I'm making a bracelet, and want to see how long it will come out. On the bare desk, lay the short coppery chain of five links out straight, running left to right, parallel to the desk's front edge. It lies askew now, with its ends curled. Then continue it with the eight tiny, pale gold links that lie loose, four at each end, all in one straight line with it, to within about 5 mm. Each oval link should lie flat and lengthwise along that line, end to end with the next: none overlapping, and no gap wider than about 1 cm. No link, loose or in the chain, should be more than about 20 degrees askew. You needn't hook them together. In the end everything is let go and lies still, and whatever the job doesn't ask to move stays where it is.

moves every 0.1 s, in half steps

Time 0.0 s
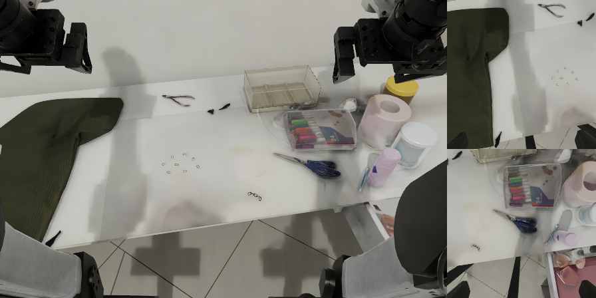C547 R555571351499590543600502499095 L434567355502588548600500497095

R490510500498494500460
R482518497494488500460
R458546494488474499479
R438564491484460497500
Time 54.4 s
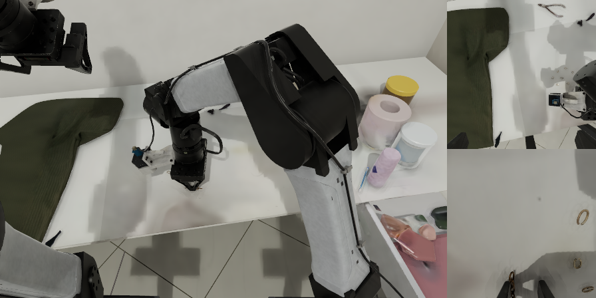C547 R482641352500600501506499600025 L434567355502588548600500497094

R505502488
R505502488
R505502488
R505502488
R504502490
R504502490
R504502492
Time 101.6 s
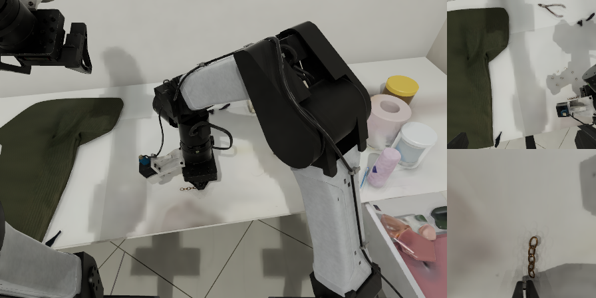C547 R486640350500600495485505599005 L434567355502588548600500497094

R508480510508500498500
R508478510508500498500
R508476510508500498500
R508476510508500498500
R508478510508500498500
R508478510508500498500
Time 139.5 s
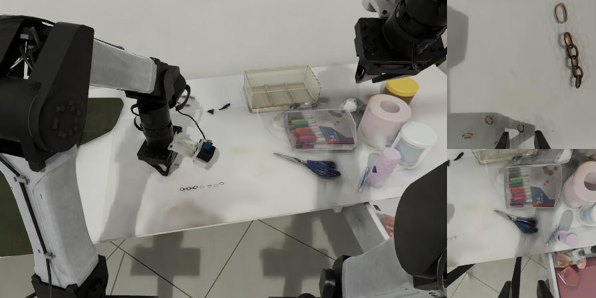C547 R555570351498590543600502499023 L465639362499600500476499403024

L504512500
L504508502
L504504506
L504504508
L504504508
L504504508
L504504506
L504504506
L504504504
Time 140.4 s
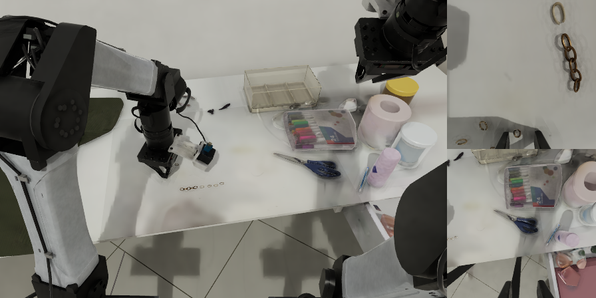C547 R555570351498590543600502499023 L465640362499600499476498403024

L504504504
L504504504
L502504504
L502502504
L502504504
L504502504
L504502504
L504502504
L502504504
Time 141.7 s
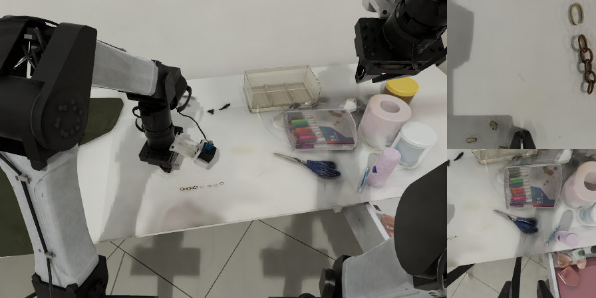C547 R555570351498590543600502499023 L466640363499600502477501403005

L500500492
L500498492
L499478482492498500507
L497458472488496501500
L506446458492484502500
L516436457500472500500
L526438453508462498500
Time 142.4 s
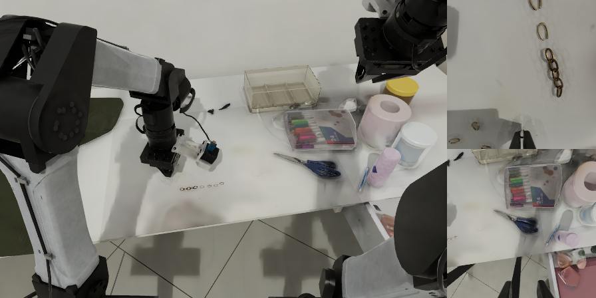C547 R555570351498590543600502499023 L467638358498600496483496402005

L527442447512456497500
L520466455510452496500
L514486467508448494500
L507502486508456496500
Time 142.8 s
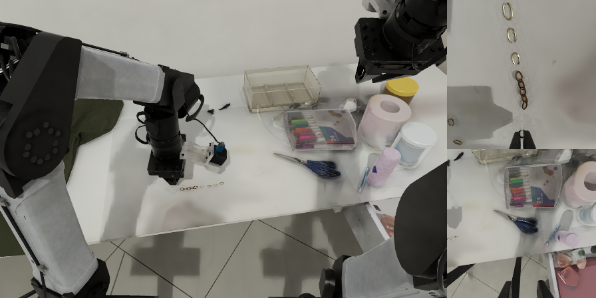C547 R555570351498590543600502499023 L470636350498600497503497400005

L504508500510464496500
L504502508510476496500
L502502508508486496500
L500498504506492498500
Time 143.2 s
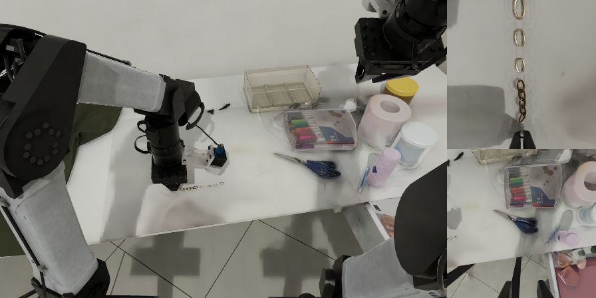C547 R555570351498590543600502499023 L471639349499600498513498401005

L498498500504494498500
L498494502
L500492502
L500490504
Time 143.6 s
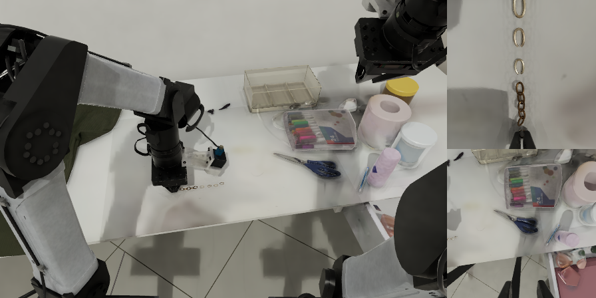C547 R555570351498590543600502499023 L470640349499600498514498401005

L500490504
L500490502
L500488502
L500490502
L500490502
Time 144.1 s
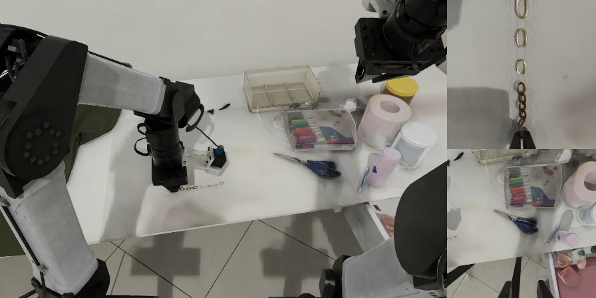C547 R555570351498590543600502499023 L471640349499600498515499401005

L500490502
L500490502
L500490502
L500492500
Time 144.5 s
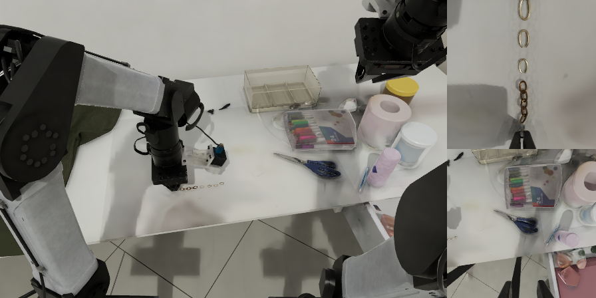C547 R555570351498590543600502499023 L471639350499600500515500401005

hold
hold
hold
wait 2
L500502500500500500519
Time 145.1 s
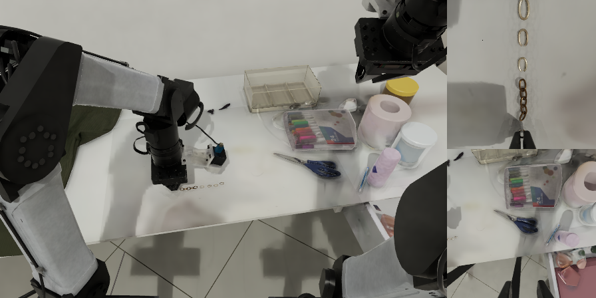C547 R555570351498590543600502499023 L471639349499600500515500401008

L500504500500500500519
L500502500500500500512
L500500502
L500478506500502500500
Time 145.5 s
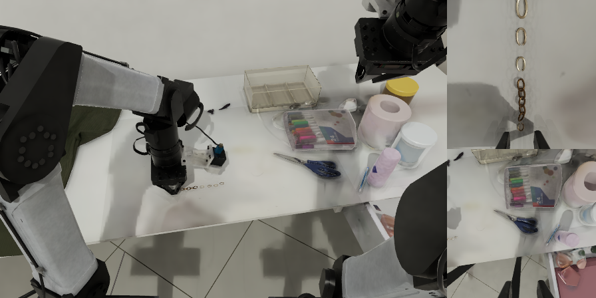C547 R555570351498590543600502499023 L470639349499600499515499401023

L502458510500506500500
L502448538502516500500
L503444570504526498500
L498464592502534498500
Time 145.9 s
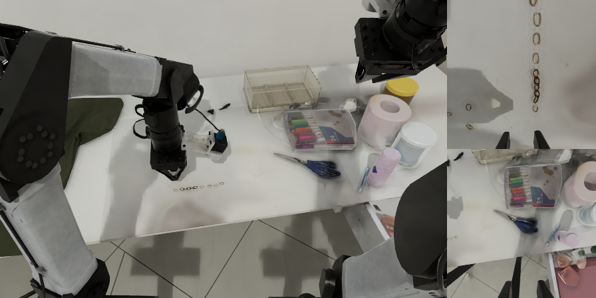C547 R555570351498590543600502499023 L471630356501600502510502400023

L494494594496538502500
L491530570492542504500
L494546550492544504500
L495548528496538504500
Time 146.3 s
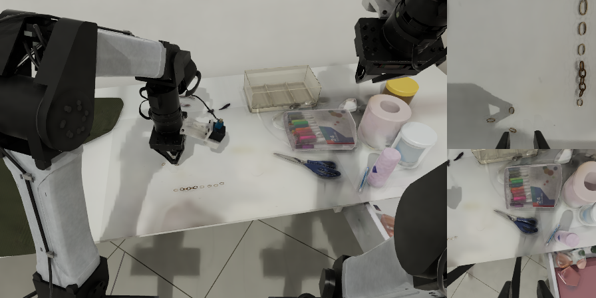C547 R555570351498590543600502499023 L470633365499600499493499400023

L499546524500532500500
L501538520502522500500
L499540516500514500500
L498540508498508502500
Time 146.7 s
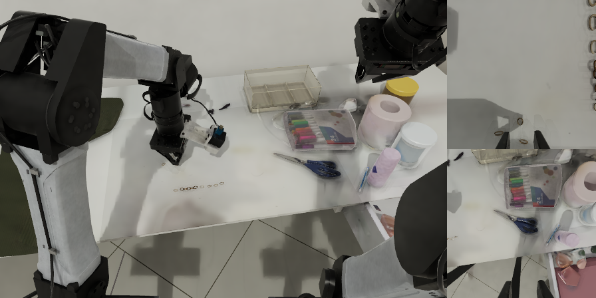C547 R555570351498590543600502499023 L471636368500600500483500401023

L496538506
L496530504
L496524506
L496524506
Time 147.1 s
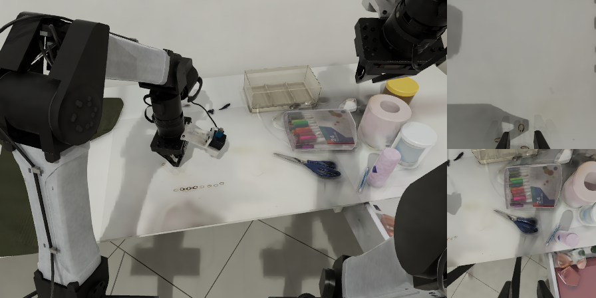C547 R555570351498590543600502499023 L471637368500600501483501401023

L496524504
L496522502
L496518502
L496510504
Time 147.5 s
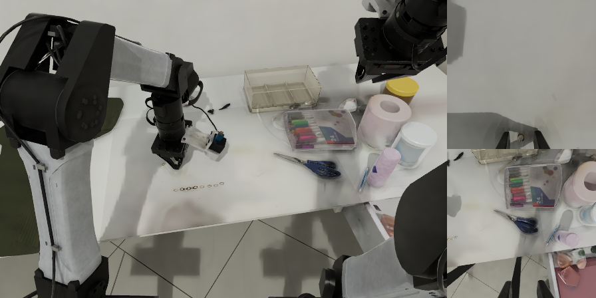C547 R555570351498590543600502499023 L471640368500600499482499402023

L496502504
L496502502
hold
hold
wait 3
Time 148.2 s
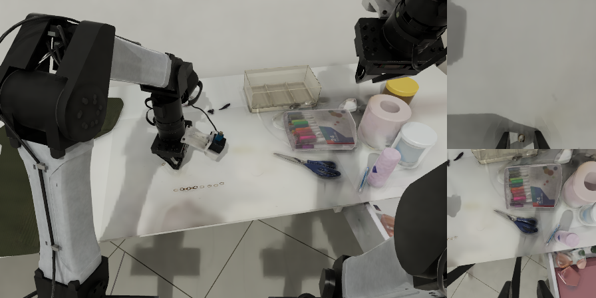C547 R555570351498590543600502499023 L471640368500600499481499402023

L498504502500498500482
L500504502500500500482
L500504496498500500492
L500504492
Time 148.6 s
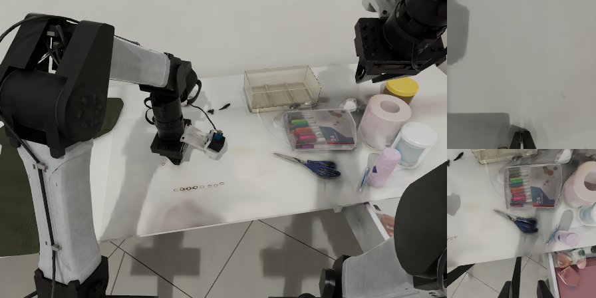C547 R555570351498590543600502499023 L470640369500600501482501402005

L500502492
L500498492
L499478482494498502507
L495458470492496504500
L494442450494486502500
L499428438502476500500
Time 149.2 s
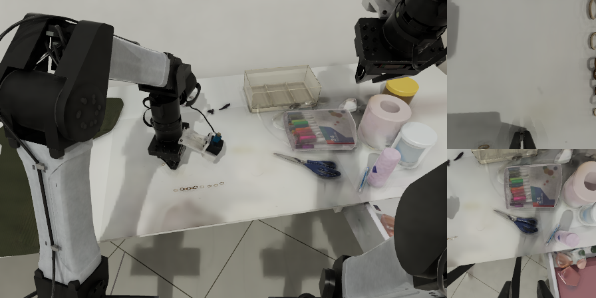C547 R555570351498590543600502499023 L469639364497600495485494401005

L503428430510468496500
L506436422514464495500
L509470438514460493500
L510496456512458493500
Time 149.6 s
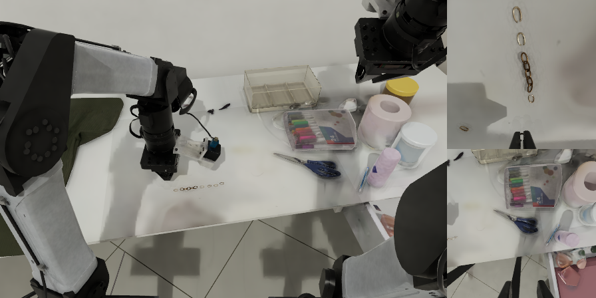C547 R555570351498590543600502499023 L467634351497600496500496400005

L513512487512464495500
L514516505512472495500
L515508513512482493500
L513506513510488494500
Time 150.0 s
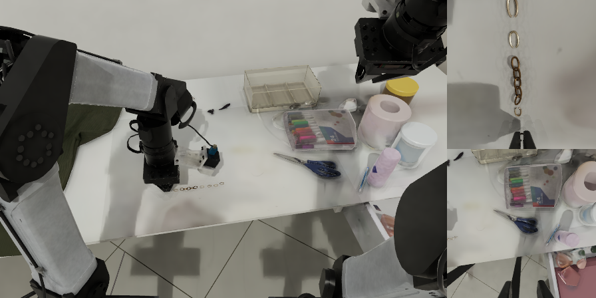C547 R555570351498590543600502499023 L467638348498600497513497401005

L512502509508494494500
L510500506506496496500
L510496504506498496500
L512494507504498496500
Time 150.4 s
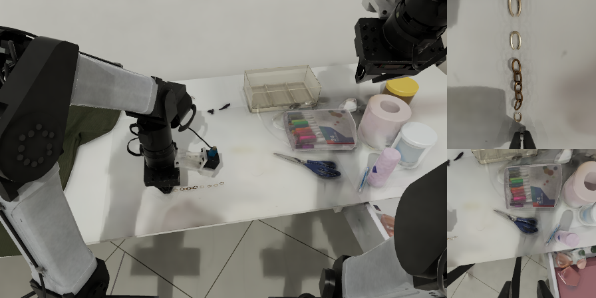C547 R555570351498590543600502499023 L467640348498600497514498401005

L512492507506498496500
L512492509506498496500
L512490509506498496500
L512490507506498496500
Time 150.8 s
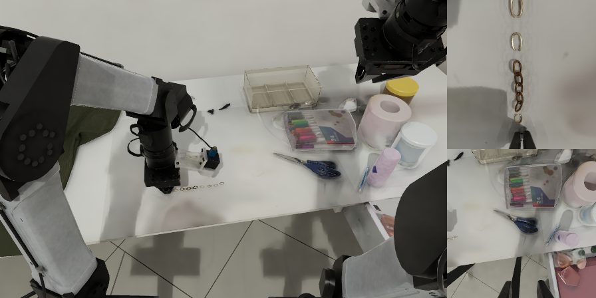C547 R555570351498590543600502499023 L467640348498600497515498401005

L510490506504500496500
L508490506
L506490506
L506490506
L506490506
L506492506
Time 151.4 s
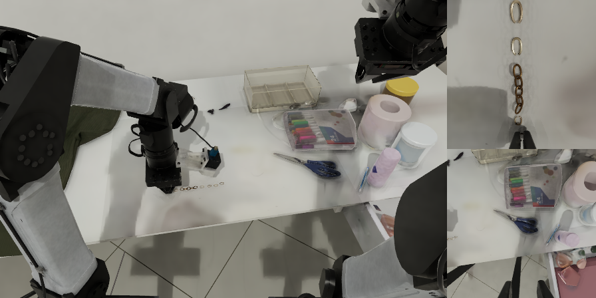C547 R555570351498590543600502499023 L468640348498600498515498401005

L504492504
L504494504
L502496504
L502498504
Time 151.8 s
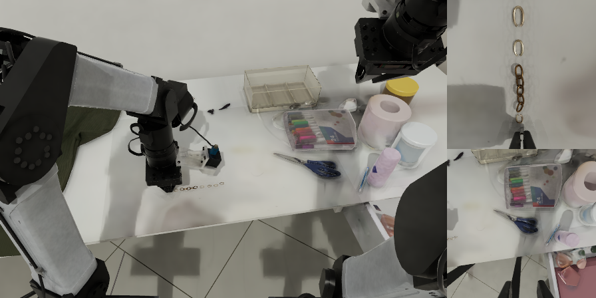C547 R555570351498590543600502499023 L468639348499600499515499401005

hold
hold
hold
hold
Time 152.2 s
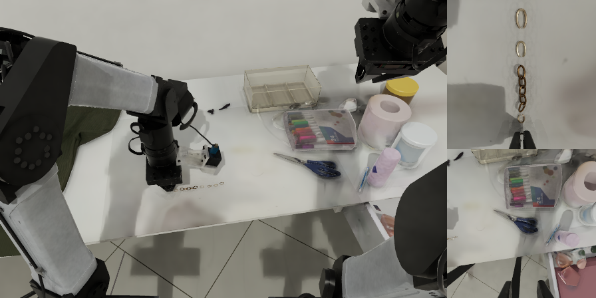C547 R555570351498590543600502499023 L468639349499600499515499401005

L500502500500500500519
L500502500500500500519
L500502500500500500512
L500500500
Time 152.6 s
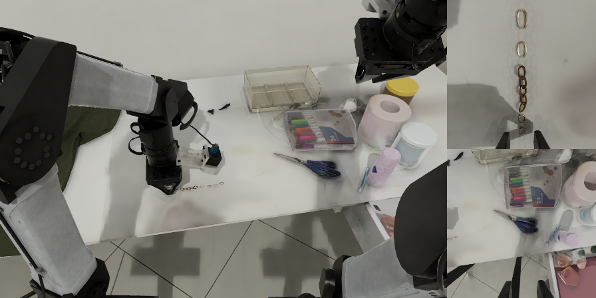C547 R555570351498590543600502499023 L468639349499600499515499401023

L498480502500496500500
L496460506500490500500
L486448533500468500500
L477448555498448500500
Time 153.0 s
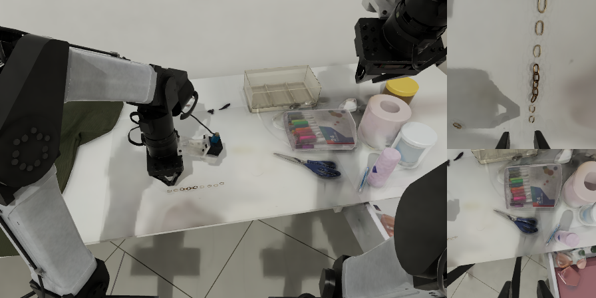C547 R555570351498590543600502499023 L469632354501600503521502402023

L464470574496432502500
L458502576490424504500
L462540550484422503500
L468556533484420503500
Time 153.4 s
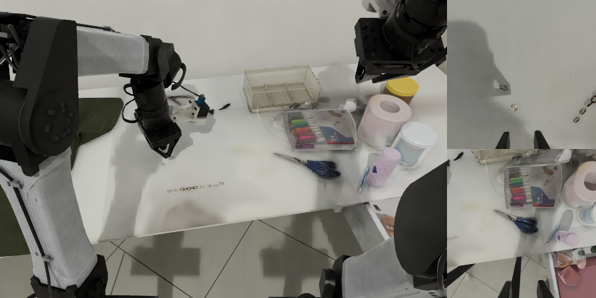C547 R555570351498590543600502499023 L464630367501600503554502416023

L479558511488432501500
L488556505494444502500
L492546504496464502500
L492546498496478502500
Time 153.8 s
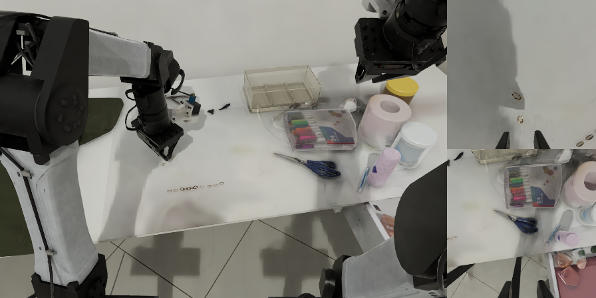C547 R555570351498590543600502499023 L463635369500600502573501431023

L490546492492488502500
L489544487492492504500
L489536487492494504500
L489532485492494504500
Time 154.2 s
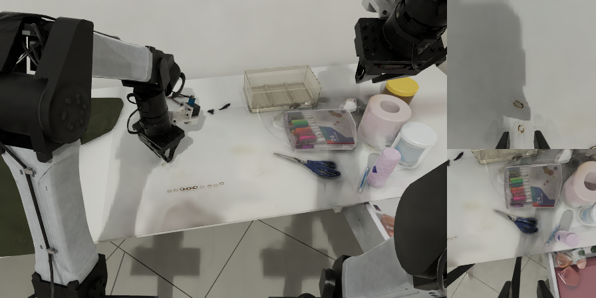C547 R555570351498590543600502499023 L463637370501600503574501433023

L489530485492496504500
L487530483490496504500
L487530483490496504500
L489526485492496504500
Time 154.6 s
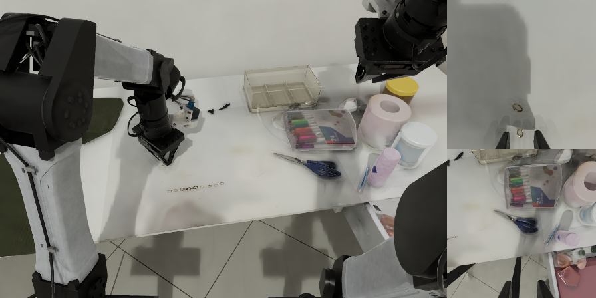C547 R555570351498590543600502499023 L463639368500600500575500434023

L492516490494498502500
L496504498
L496502500
hold
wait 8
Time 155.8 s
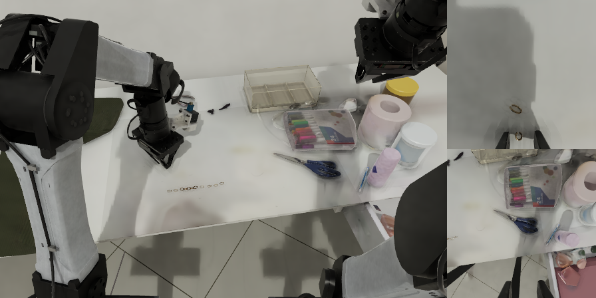C547 R555570351498590543600502499023 L462640368500600499576499434023

L496504500500500502482
L496506500500500502482
L498506500500500502492
L502504496
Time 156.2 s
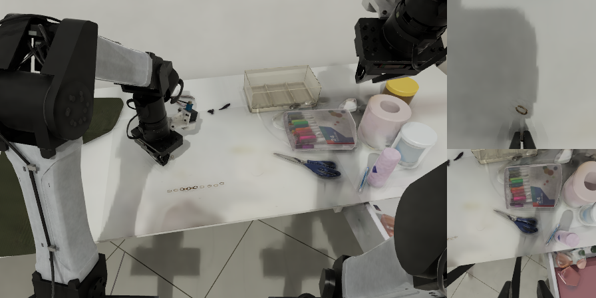C547 R555570351498590543600502499023 L462640369500600500576500435005

L502502494
L502500494
L501480484494506502500
L499460472492510502500
L504442448494532502500
L511426436502554500500
L518428425510572496500
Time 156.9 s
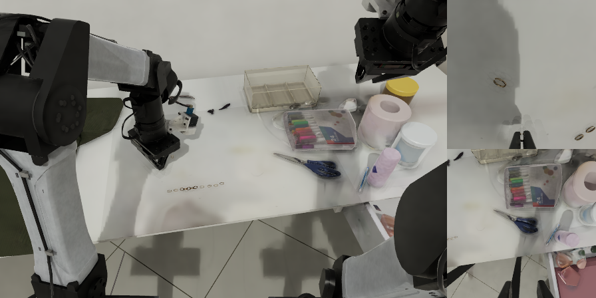C547 R555570351498590543600502499023 L461636362499600497568498426005

L522442415512582497500
L519478429510586498500
L514506449508586498500
L511520478508572498500
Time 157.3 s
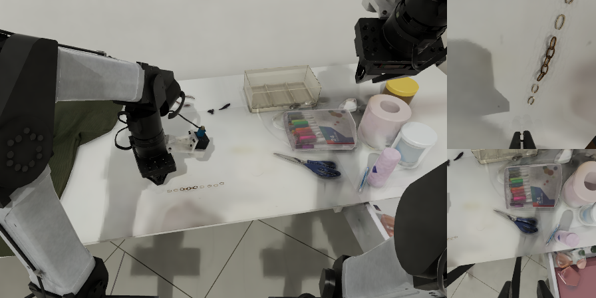C547 R555570351498590543600502499023 L463635349499600497536498407005

L508522498508558498500
L510512508510540496500
L510510506506526498500
L506508500504518500500
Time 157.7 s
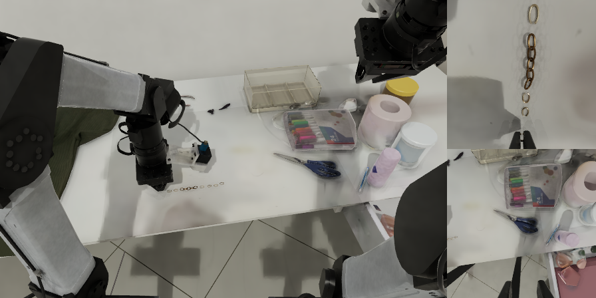C547 R555570351498590543600502499023 L463638349499600499520499402005

L506506496502512500500
L506502496500510500500
L506498496500508500500
L508496498502508500500
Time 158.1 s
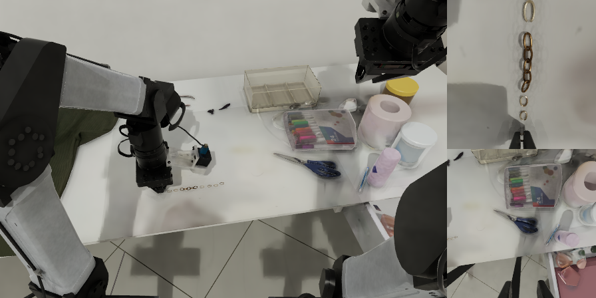C547 R555570351498590543600502499023 L463639348499600499519499402005

L508496500502508500500
L508496500502508500500
L506496498502508500500
L504494498502506500500
L502496500
